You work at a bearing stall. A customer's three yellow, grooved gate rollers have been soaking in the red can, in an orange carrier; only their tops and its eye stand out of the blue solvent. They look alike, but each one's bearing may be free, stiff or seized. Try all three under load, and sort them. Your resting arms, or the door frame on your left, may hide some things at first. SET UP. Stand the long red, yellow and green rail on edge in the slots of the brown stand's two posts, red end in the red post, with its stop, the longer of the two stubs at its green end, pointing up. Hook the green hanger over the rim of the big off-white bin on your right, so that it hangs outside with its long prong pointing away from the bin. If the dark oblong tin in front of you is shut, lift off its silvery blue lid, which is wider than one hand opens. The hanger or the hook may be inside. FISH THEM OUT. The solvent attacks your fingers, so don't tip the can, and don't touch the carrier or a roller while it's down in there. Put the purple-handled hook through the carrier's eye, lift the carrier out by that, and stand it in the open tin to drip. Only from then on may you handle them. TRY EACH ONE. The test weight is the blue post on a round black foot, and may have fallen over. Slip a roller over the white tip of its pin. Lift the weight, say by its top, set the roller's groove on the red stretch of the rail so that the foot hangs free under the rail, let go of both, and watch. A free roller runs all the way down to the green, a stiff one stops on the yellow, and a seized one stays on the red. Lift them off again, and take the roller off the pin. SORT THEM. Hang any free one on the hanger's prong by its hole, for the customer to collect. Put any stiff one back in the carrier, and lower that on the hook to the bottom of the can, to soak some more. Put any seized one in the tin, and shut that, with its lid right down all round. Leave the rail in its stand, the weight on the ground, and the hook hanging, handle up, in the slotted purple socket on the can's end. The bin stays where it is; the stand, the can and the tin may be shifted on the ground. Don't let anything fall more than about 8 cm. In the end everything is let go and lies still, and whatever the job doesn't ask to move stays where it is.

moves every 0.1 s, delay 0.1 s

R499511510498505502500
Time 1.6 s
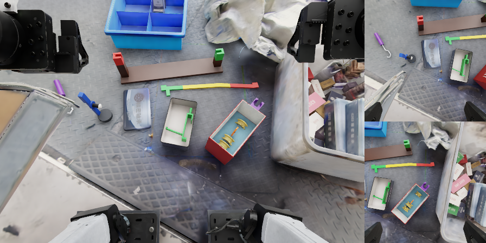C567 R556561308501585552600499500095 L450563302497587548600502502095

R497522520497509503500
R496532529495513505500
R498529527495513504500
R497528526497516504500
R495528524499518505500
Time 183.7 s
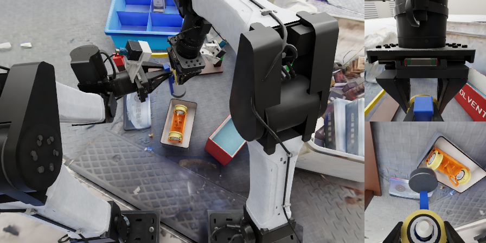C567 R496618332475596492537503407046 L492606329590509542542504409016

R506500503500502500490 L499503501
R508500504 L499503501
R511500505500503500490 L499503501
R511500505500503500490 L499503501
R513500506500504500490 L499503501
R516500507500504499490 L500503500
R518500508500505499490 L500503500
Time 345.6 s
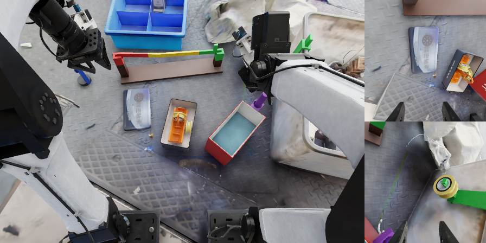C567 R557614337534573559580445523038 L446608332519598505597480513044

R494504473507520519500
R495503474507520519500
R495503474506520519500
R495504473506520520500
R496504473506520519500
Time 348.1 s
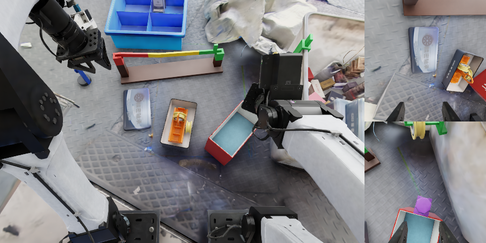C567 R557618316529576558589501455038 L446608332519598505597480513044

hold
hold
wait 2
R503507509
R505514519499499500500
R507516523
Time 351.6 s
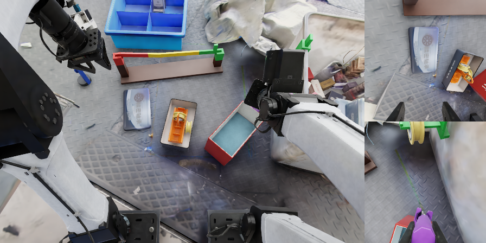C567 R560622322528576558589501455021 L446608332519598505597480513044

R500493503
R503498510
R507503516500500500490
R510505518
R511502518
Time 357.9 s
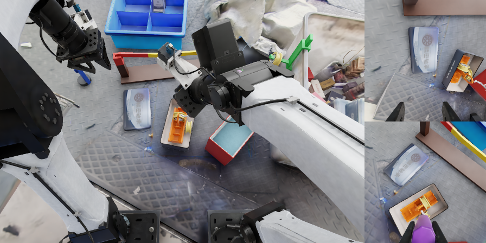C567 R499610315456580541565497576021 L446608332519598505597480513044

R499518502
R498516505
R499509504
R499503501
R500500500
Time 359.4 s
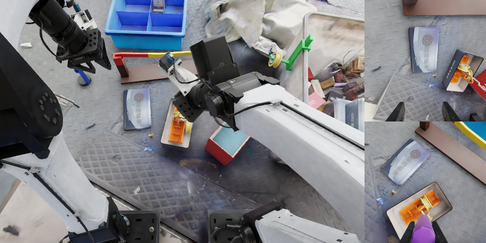C567 R499617315455580540566499575021 L446608332519598505597480513044

R489491499501496506490
R491492500501497505490
R494493500501498503490
R495494500501498502490
R495494500501498502490
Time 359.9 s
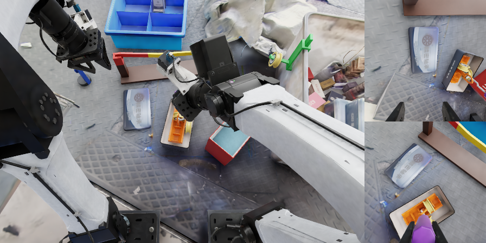C567 R497616315453578540565501576021 L446608332519598505597480513044

R495494500501498503490
R495493501502498503490
R495481500503498503490
R497469498504498503490
R498468499502499502490
R498471500
R499478502
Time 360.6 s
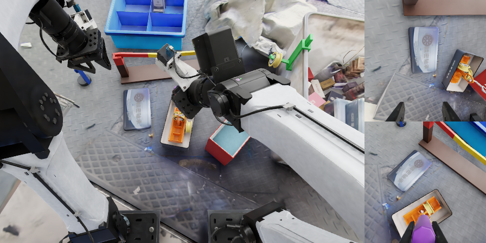C567 R497610315451576542565500576021 L446608332519598505597480513044

R499478505498499500490
R498479507
R496483507
R497490505
R497493504
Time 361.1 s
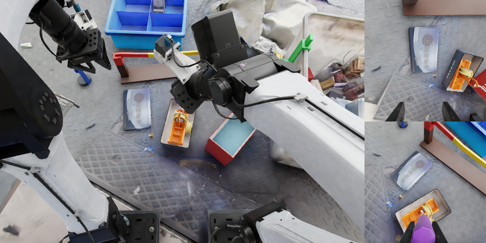C567 R497605315451578540564501576021 L446608332519598505597480513044

R496492505
R496491506
R496491506
R497492505
R498495503
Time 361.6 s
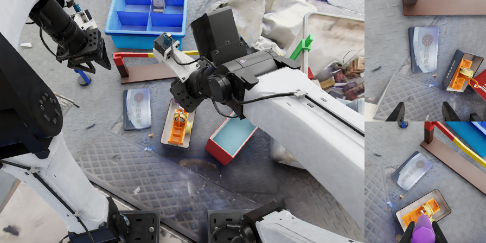C567 R496604316451578539564502577021 L446608332519598505597480513044

R499498501
hold
hold
hold
hold
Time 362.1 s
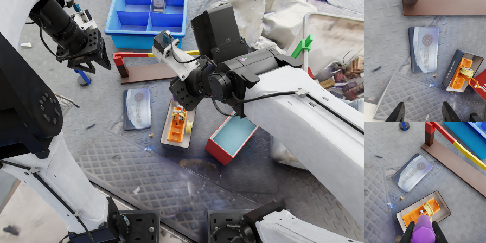C567 R496603316450577539563502577021 L446608332519598505597480513044

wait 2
R502484496
R504467491502500500490
R510454490501503500490
R517448488501506500490
R529456487500511499490
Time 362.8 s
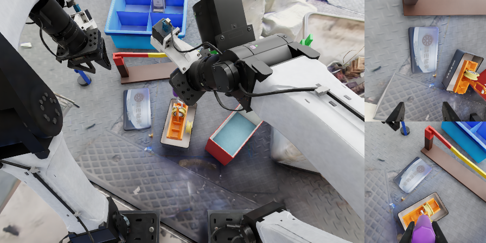C567 R496594316450576541564501577021 L446608332519598505597480513044

R539468485497515498490
R546480482495517498490
R547484481495518498490
R534490483496514498490
R533489484497514498490
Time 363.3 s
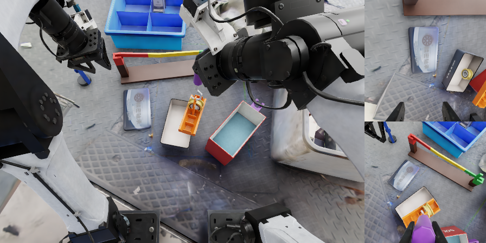C567 R512580313458575551577501564021 L446608332519598505597480513044

R536488485497515498490
R531490488498513499490
R534489487499513499490
R536491485499513499490
R542495484498514499490
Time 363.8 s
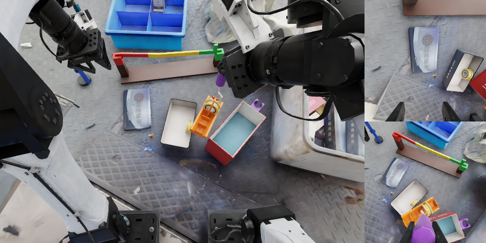C567 R522576310465576555585501553021 L446608332519598505597480513044

R537498483497512499490
R528500484497508499490
R520501487498506500490
R515500489499505500490
R512499491499504500490
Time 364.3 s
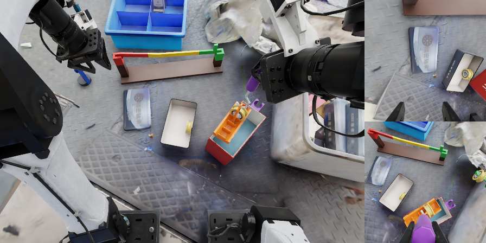C567 R537576307475577559593501537021 L446608332519598505597480513044

R510500492
R509501493499502500490
R508500493499502500490
R507500493499502500490
R507500493499502500490
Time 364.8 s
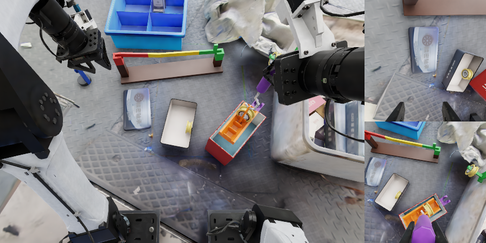C567 R542576306479577560595501532021 L446608332519598505597480513044

R505499493
R502499494
R499499494
R498499495
R498499495
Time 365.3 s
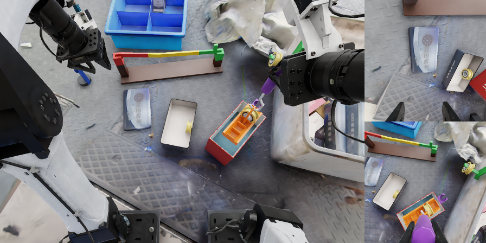C567 R544576306480577560595501531021 L446608332519598505597480513044

R498499495
R498499495
R499499496
R499499498
hold
hold
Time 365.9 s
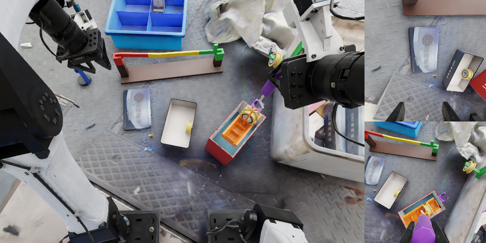C567 R543575305479578560595501531021 L446608332519598505597480513044

hold
R501510505501501500490
R502519508503501500490
R502531509
R501538509
R501538509
R501537510503502500490
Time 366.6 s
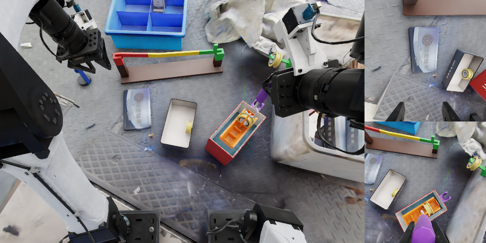C567 R544585305479578559595501531021 L446608332519598505597480513044

R502536509503502500490
R501536509504502500490
R501536508504502500490
R501534506504502500490
R501525506503501500490
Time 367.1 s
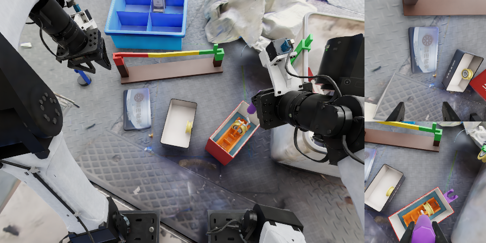C567 R543602305479578559595502530021 L446608332519598505597480513044

R501520504503501500490
R501517503503501499490
R500519501
R500516500
R501514500
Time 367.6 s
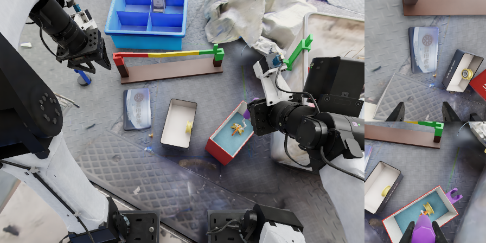C567 R543607306479577560595502530021 L446608332519598505597480513044

R501513500
R501515498
R501516498499501500490
R501517497
R501517497
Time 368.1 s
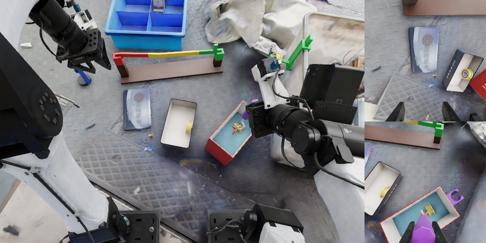C567 R543609306479576562595501531021 L446608332519598505597480513044

R500517496
R500516496497501500490
R501515495497501500490
R501514495497501500490
R501514495497501500490
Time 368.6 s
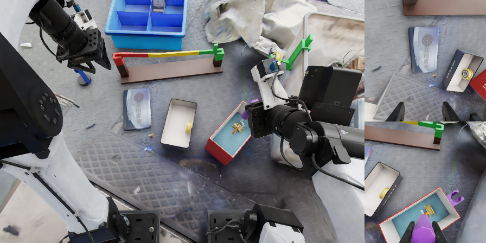C567 R543610306479575563595501531021 L446608332519598505597480513044

R500513495496501500490
R500510495496501500490
R501506497
R502505497
R502504498
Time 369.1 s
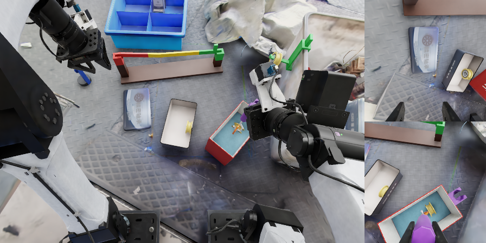C567 R543612306479576562595501531021 L446608332519598505597480513044

R501503498
R500503498
R500502498
R500502498
R500501498
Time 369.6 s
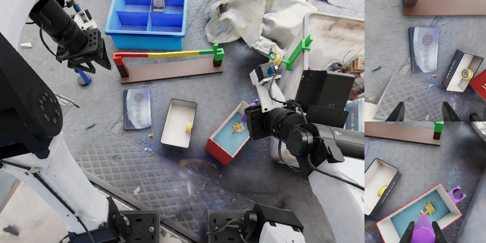C567 R544613305480577561595501530021 L446608332519598505597480513044

hold
hold
hold
hold
hold
